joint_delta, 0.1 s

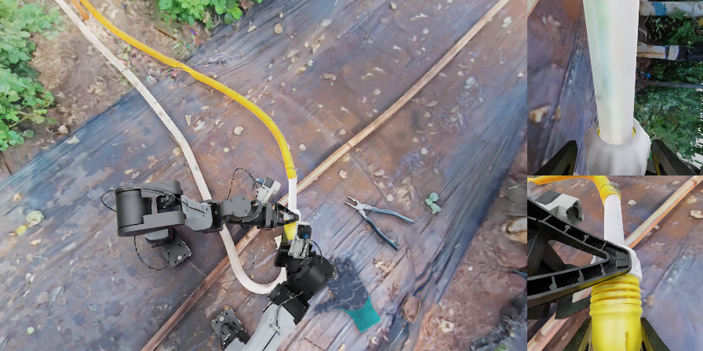R joints 9 77 30 0 -36 -19, 298 -51 90, 46 66 -59, 73 -66 -18, 42. L joints -27 97 18 64 14 -85, 327 -14 93, 73 -63 -26, 17 -19 97, 69. Camera 179 -75 1002, 18 22 -96, 79 -62 0

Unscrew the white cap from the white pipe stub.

R500500500500500500486 L533504514490582521501
